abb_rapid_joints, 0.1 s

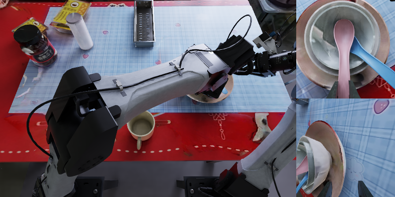R joints -35 136 112 -80 -44 -46, 402 -368 72, 25 68 -69, 18 -73 -65, 38. L joints -57 125 108 -45 -12 -24, 318 -199 110, 42 -26 -87, -51 -86 1, 15. Camera 36 -18 578, 44 1 -90, 0 -100 -1
T_ROB_R: MoveAbsJ [-34.8,136.0,111.7,-80.4,-44.3,-45.9], vmax, fine, tool0;
T_ROB_R: g_MoveTo 37.7;
T_ROB_L: MoveAbsJ [-57.3,125.2,107.5,-45.1,-12.4,-24.1], vmax, fine, tool0;
T_ROB_L: g_MoveTo 15.1;

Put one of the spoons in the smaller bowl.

T_ROB_R: g_MoveTo 38.4;
T_ROB_L: MoveAbsJ [-57.3,125.4,105.4,-44.9,-12.2,-24.6], vmax, fine, tool0;
T_ROB_L: g_MoveTo 30.4;
